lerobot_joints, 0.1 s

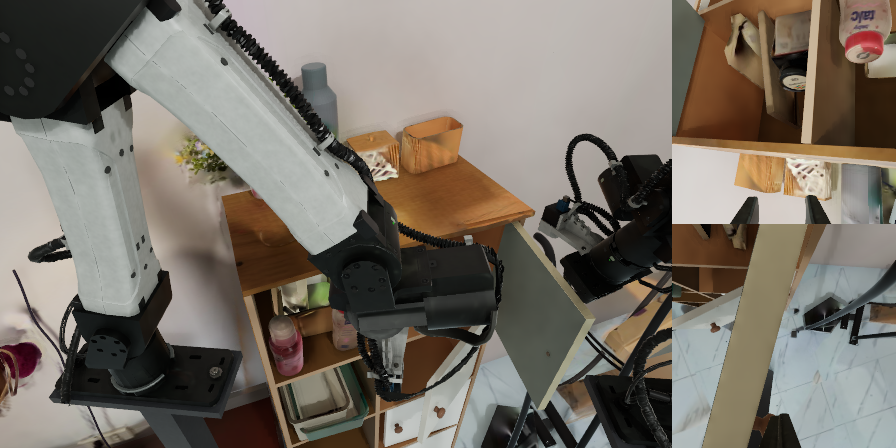R joints 5 84 16 -1 -9 -22, 225 -263 226, 34 19 -92, 48 -88 0, 0. L joints -88 101 48 -25 -49 97, 138 15 306, 76 -9 -65, 4 99 -9, 24. Camera -236 31 698, 79 12 -60, 11 -99 -5
{"right_j1.pos": 5.1, "right_j2.pos": 84.1, "right_j3.pos": 16.2, "right_j4.pos": -0.9, "right_j5.pos": -9.3, "right_j6.pos": -22.0, "right_grip.pos": 0, "left_j1.pos": -87.7, "left_j2.pos": 101.4, "left_j3.pos": 47.5, "left_j4.pos": -25.2, "left_j5.pos": -48.8, "left_j6.pos": 97.1, "left_grip.pos": 26}

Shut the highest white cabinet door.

{"right_j1.pos": 19.4, "right_j2.pos": 82.2, "right_j3.pos": 13.2, "right_j4.pos": 2.8, "right_j5.pos": -3.1, "right_j6.pos": -5.9, "right_grip.pos": 0, "left_j1.pos": -87.7, "left_j2.pos": 101.4, "left_j3.pos": 47.5, "left_j4.pos": -25.2, "left_j5.pos": -48.8, "left_j6.pos": 97.1, "left_grip.pos": 27}
